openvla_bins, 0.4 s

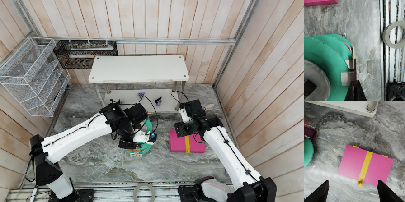R 162 138 790, -12 24 96, 96 -20 17, 77. L -82 196 712, 16 62 77, -11 78 -61, 2. Camera 882, 1 -63 -78

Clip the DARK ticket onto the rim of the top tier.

128 128 128 128 128 128 213 127 126 129 128 126 125 0
